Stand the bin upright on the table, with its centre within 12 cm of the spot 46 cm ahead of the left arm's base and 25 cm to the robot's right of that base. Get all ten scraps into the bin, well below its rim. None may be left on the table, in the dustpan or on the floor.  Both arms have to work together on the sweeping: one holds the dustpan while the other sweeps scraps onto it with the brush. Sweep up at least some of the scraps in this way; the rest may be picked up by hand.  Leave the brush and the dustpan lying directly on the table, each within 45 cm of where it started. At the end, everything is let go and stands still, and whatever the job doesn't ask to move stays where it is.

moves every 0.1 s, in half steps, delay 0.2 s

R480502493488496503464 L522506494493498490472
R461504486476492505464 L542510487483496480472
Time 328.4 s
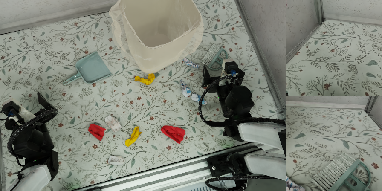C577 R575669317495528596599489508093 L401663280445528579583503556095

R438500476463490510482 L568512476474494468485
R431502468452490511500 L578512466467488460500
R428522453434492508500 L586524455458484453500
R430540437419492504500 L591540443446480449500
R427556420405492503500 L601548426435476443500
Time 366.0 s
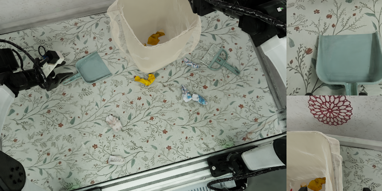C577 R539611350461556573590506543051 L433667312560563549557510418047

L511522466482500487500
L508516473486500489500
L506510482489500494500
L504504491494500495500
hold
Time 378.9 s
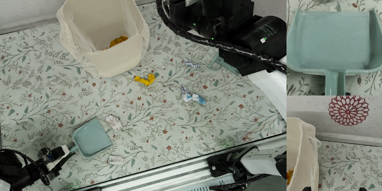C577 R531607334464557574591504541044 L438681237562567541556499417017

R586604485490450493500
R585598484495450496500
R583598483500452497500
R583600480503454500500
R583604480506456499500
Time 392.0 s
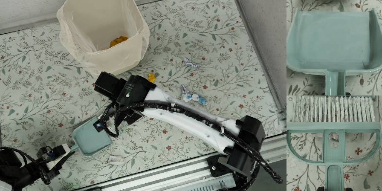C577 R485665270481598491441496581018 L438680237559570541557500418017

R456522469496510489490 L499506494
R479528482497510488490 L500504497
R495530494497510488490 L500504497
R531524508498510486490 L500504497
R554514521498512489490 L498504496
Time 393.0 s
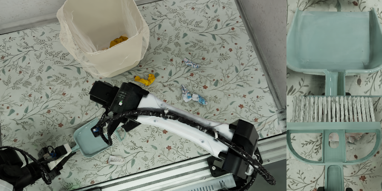C577 R493662268487599490449502586018 L441681237561570538555498416017

R622484544502510494490 L595468577517506480490
R638498546502510491490 L593466590516504485490
R645500547502510491490 L589468597514502485490
R645500547503510492490 L589470597512500484490
R645500547503508492490 L591470599511502486490
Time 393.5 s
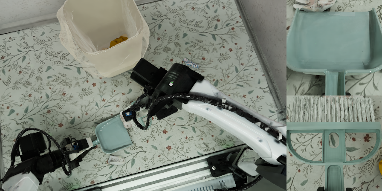C577 R519656277487599494458501591018 L461681245569565530542498409017

R646502545503508490490 L589470602511504488490
R648504543501506488490 L589462612514504491490
R650506540501506488490 L589460615519506492490
R652506537498504489490 L593460610519506492490
R654506536498504489490 L593462605516508492490
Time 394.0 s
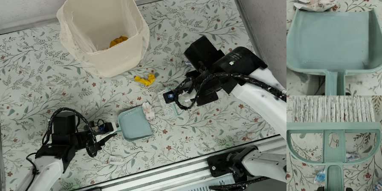C577 R549654287489599499470498595018 L480681257574564522533493406017

R651504536496502489490 L596462602516510492490
R650506533496502489490 L595462599516512492490
R649504532494500488490 L596462592514512491490
R636508532494500491490 L578470576514510495490
R623514533494498491490 L561478561510506500490
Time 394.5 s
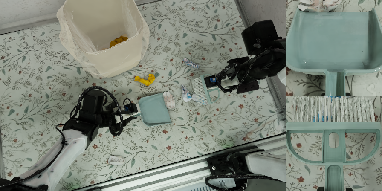C577 R580653296492600502480496598018 L499681273575564516524495403017

R584540521490496493490 L537490540506504505490
R550558513491494496490 L521496528504502508490
R521566508492494497490 L512496521505500506490
R509572504491496498490 L508492519506500505490
R495564504492498497490 L506494515
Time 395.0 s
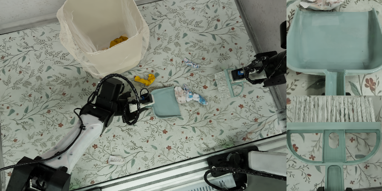C577 R596657300495600503481496598018 L506681279572568513521497402017

R483554502492498497490 L505494514
R470540497494500498490 L503494512
R461530496494502498490 L503494512
R474524495494506498490 L503494512
R488516496494508498490 L502494511
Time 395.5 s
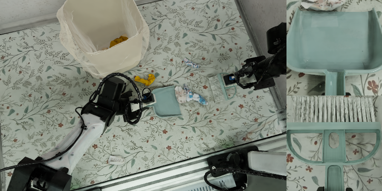C577 R592664300495600502477497597018 L507681279571569514521498402017

R501512496494508498490 L501494508
R504512495494506498490 L501494506
R504512495494506498490 L502494504
R504512495494506498490 L502496504
R504512495494504498490 L502496504
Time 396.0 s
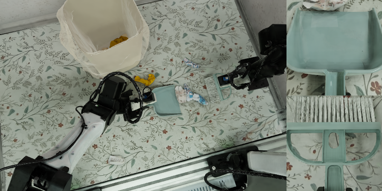C577 R590665300495600502478497597018 L507681280571569514521499402017

R504510495494502498490 L502496504
R504510495 L502496504
R502508497 L502496504
R501506496 L502496504
R500504497 L502496504
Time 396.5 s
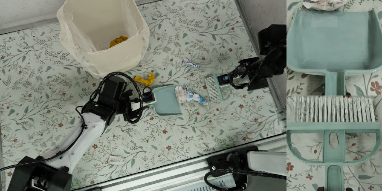C577 R590666299496600501480498598018 L507681280571569514521499402017

L502496504
L502496504
R478500493 L503496502500500500490
R454500488 L503496502499500504490
R426498482 L502496501
R413494482
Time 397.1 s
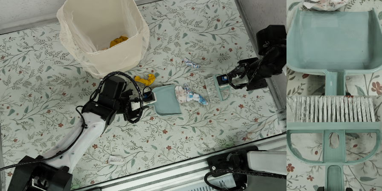C577 R588667299497600499479500598018 L507681281571569515521500402017

R410490483503506502490 L499504492
R412486484506508502490 L500504490
R416484485506510502490 L500502490
R418480486506510502490 L502502491
R421478488506510505490 L501500496
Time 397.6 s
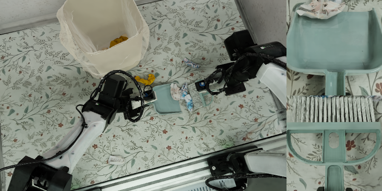C577 R571668295498600497476503597018 L507681282570570516522500402017

R420476493506508505490 L499500494
R425474496506508505490 L501500496
R430478497506508505490 L501500496
R456486499502508504490 L501500496
R476490502502508504490
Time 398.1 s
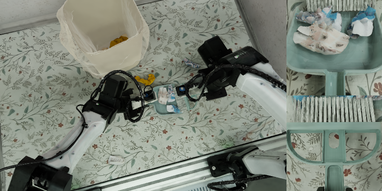C577 R555666291498600499477501597018 L507681281570570515522499402017

R488488506502506504490
R490488507502504504490
R491488508
R490488510
R491490508
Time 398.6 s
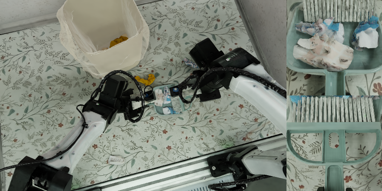C577 R552666290498600498480501598018 L507681281570570515521499402017

R493494502
R496498499
hold
hold
hold
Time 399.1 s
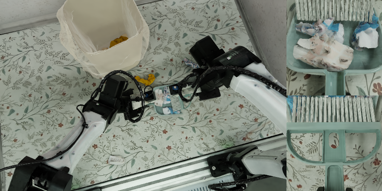C577 R552664291497600500480500598018 L507681281570570515521499402017

hold
hold
hold
R524488505
R547476510
R582460514502502504490
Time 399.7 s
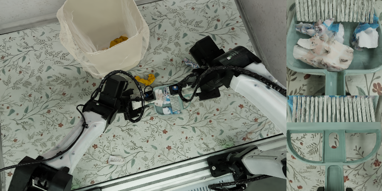C577 R552664291496600499480500598018 L507681281570570515521499402017

R604448515504502508490
R601458496508518533490 L497490498503500490490
R587474478509534557490 L496480499506500479490
R573502460510546573490 L491448498509498462490
R556518462514550581490 L489412504514496448490
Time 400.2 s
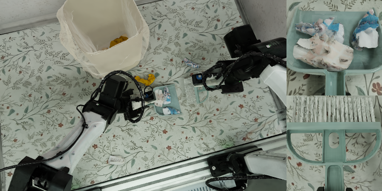C577 R572659293484599501498499600018 L507681279571569514520498402017

R550536473523556582490 L486360515518488453490
R553548480531562581490 L490318520519484464490
R544560488535554564490 L491296516519482474490
R537564498537544548490 L485304506510480483490
R516564512535522526490 L475320506503476490490
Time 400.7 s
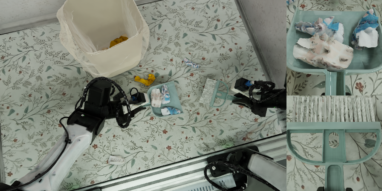C577 R590670281446581523548507588018 L504661277581554523527500404017

R506568519528508513490 L470332507498472493490
R500556523524498505490 L460338510496468495490
R500542520520498500490 L455342514495464496490
R500530517518498499490 L441346525497456498490
R497526510514498501490 L431350535497448498490
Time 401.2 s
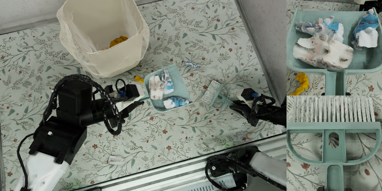C577 R592684282440572535556505583018 L500627276580550535540501408017

R495518506512498501490 L409374561500436497490
R493510502509498502490 L395396583500426497490
R493502502509498502522 L380440610500420497490
R492500501506498502522 L377470630500418497490
R490500497505498504518 L375506643498418499490
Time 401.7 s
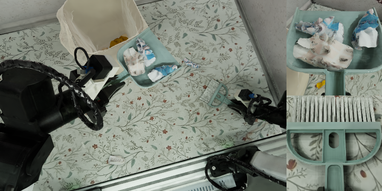C577 R592687283442572538556501583021 L486603285563550559569500427017

R491500496504498505500 L375520649499420502490
R492472497 L382504634518450529490
R493442500 L387480620538480556490
R476410529494494491521 L405456599550514583490
R457386560487488480521 L423444585551538601490
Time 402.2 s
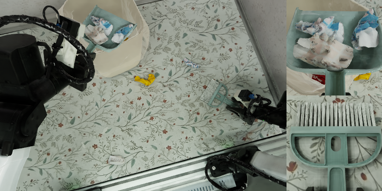C577 R591685283440570539555501583038 L465614306532562572589506456017

R427412590471490466511 L448434579549552612490
R419450601458502453500 L463436572544558618490
R417496607449514441500 L480448563537560620490
R429520614452524434500 L493458555531562621490
R441534615460530430500 L504468548526556612490
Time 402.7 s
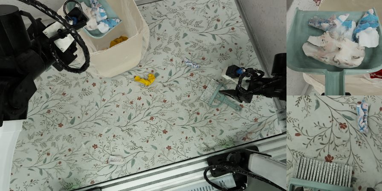C577 R572667302448583522537499593059 L457607317519560578549563440017

R449536611470530430500 L513472542523550600490
R472532584480528440500 L506478535519538577490
R489526557486524449500 L499478532515526559490
R516514522492520464500 L491480528515514536490
R526502512498516473500 L491478528514504521490
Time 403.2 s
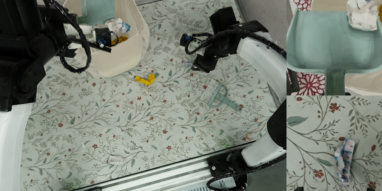C577 R554674323479598506543504590059 L461605321512562578486578440017

R526496505502512481500 L492482524513500510490
R521494508504508485500 L494480525512498504490
R519494512504506488500 L494480525513496502490
R516494512506504489500 L495478526513496500490
R512494511504504491500 L496480525513496500490
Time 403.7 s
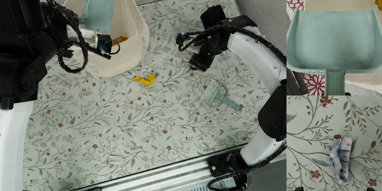C577 R556675323487599504548503588059 L460604321510563577476577441017

R508496509502502494500 L498480523511496498490
R505498506 L498482516508498499490
L498486509507498498490
R500506497 L499492502
R500504497
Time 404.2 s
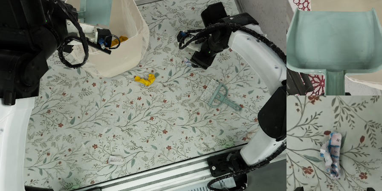C577 R557674325491599506549499587059 L460602325508559581476580444017

L498504496
L498506496
L499504494
L499502494
L499500494
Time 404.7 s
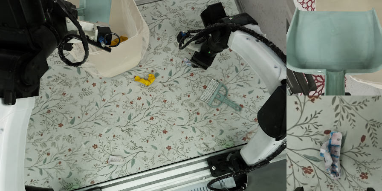C577 R557674325491599506549499587059 L460602325508558581477580445017

L499500494
L501496496
L501494496
L501492496
L499492494
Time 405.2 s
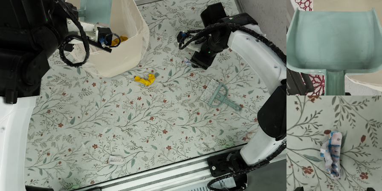C577 R557674325491599506549500587059 L460603325508559581477580444017

R484518505502500501500 L499492494
R469532512502502501500 L501492496
R468552513 L501494496
R470560513 L500496497
R483558512
R493554510503504502500
R494542511504504501500
R496534509504504501500
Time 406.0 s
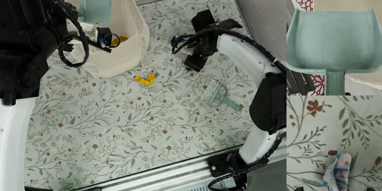C577 R554685325491600504549501587059 L460602325508558581477580444017

R496514509506504502495
R496498505504502501495
R498498503503502502494
R497498500502502501494
R497498500502502501494
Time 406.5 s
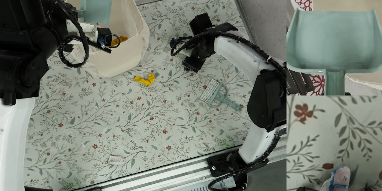C577 R553688326491599505550500586053 L460603325508559581477580444017

R497500500502502501494
R497498500502502501494
R497498500502502501494
R497498500502502501494
R498498499502500501494
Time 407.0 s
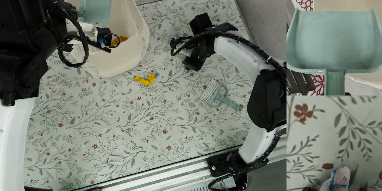C577 R553688326491599505551500586043 L460602325508558581477580444017

R498500499502500501494
R498500499502500501494
R498500499500500500494
R500500500500500500494
R500498500500500500494
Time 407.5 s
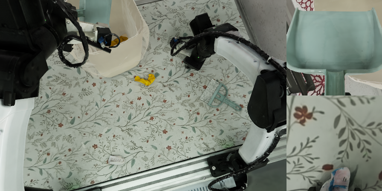C577 R553688326490599505551500586032 L460602325508558581477580444017

R501500498500500500494
R501500498501500498494
R501500498501500498494
R501500498501500498494
R503500500501500498494
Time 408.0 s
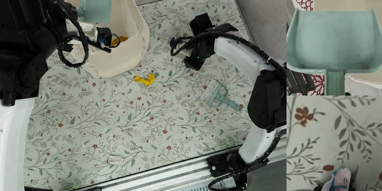C577 R553688326490599506551500586022 L460602325508558581477580445017

R503500502501500498494
R503500502501500498494
R503500502500500497494
R503500502500500497495
R503470502501500498495 L501488496502492481490
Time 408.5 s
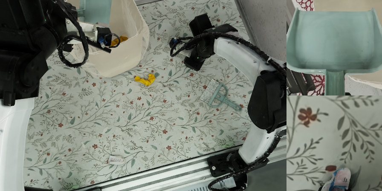C577 R552688326490599506551500586015 L460602325508558581477580445017

R503442502500500500507 L502474491504484461490
R489388504508502509500 L500450483507470425490
R476338509515506516500 L498432476508458396490
R456304505526508529500 L480438453503456382490
R440290503530510540500 L469452432498458376490
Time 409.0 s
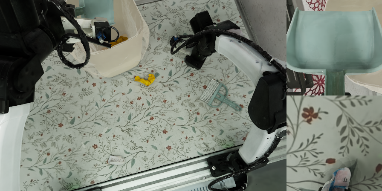C577 R552680327490599507552499586015 L461595321514553583505584446017

R429298491530510547500 L451492398491476396490
R421310488528510549500 L444518378488492413490
R417316490528508549500 L441544368487504430490
R412314494530508550500 L447560367490514440490
R405310496534508551500 L455580374491518448490
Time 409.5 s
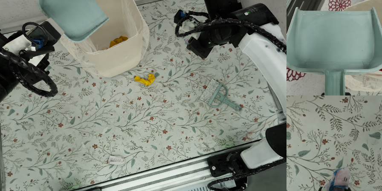C577 R542644327470591528558494581015 L448592297526545585562560449017

R402308494536508552500 L459594374490520453490
R392308497537508553500 L468614386490516457490
R383306502542508554500 L472630394489514462490
R368320509544508558500 L485658414481510468490
R358336516545510559500 L490672430474508471490
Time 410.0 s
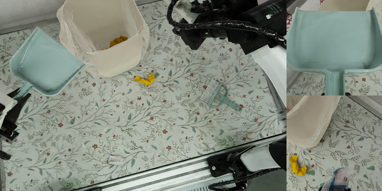C577 R522615326450574545562494578015 L434610270538541583577537447017

R346374529543512560500 L504690455464508475490
R333398542541512561500 L509698472460506477490
R339442554535512554500 L521704496454508481490
R351476561530512547500 L523706510452508487490
R391500565522512534500 L521684518462506494490
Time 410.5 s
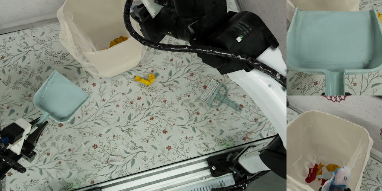C577 R491601325434549557564497577014 L432643261545551574581513442017

R419512567515510524507 L515664516468502499490
R445508559511508518500 L507636510482500501490
R460494553511506516500 L502620504489498502490
R475464534512504517507 L502598497493498500490
R482440524516502519500 L505580494494500498490
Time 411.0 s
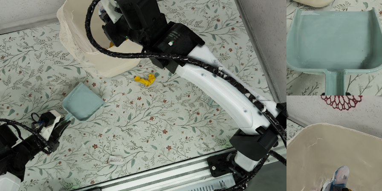C577 R475618333435547559567500574011 L436672264549562562578501438017

R488432516516502519540 L506562492
R491436516517502518540 L508558489494500498490
R511430498516498512525 L513550482491500496490
R531424478516492505505 L514544478489500494490
R573416443518484493500 L515536476488502493525
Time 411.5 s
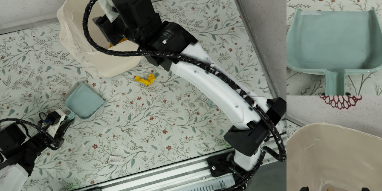C577 R474617335434545560568500574051 L434680266547561564579504439017

R610400410519476484500 L516536475488502493525
R633404387521472478500 L518538473486502492520
R636422379524468475500 L519538472486502492500
R626490382518464466500 L519498474488502493500
R613550393514462458500 L514452481492502497500
